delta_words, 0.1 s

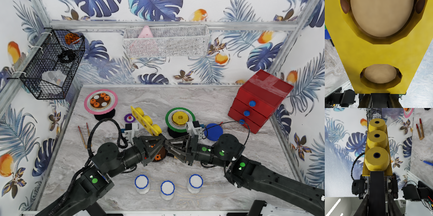R 25 573 301, -97 1 26, 0 100 -1, 27. L 2 572 316, 86 -1 52, -1 -100 0, 22. Camera 874, 0 78 62, 100 -1 0

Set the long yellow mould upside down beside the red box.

R away 1 tipaway 0 close 27 L down 1 close 22
